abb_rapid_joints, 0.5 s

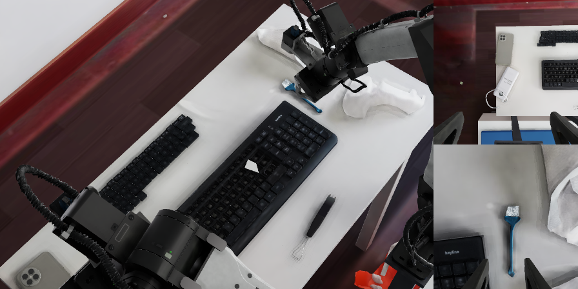R joints -19 104 54 -16 -5 -12, 373 -344 59, 43 -5 -90, -11 -99 0, 39. L joints 12 77 99 -83 5 12, 279 276 356, 47 1 -88, -1 -100 -2, 94. Camera -56 451 1204, 35 -41 -84, -76 -65 0
T_ROB_R: MoveAbsJ [-19.5,103.6,54.3,-15.7,-5.3,-11.7], vmax, fine, tool0;
T_ROB_R: g_MoveTo 39.1;
T_ROB_L: MoveAbsJ [12.2,77.3,98.5,-83.3,5.0,11.7], vmax, fine, tool0;
T_ROB_L: g_MoveTo 94.0;

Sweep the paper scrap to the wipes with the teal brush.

T_ROB_R: MoveAbsJ [-20.3,108.0,54.0,-9.7,-6.2,-11.7], vmax, fine, tool0;
T_ROB_R: g_MoveTo 38.6;
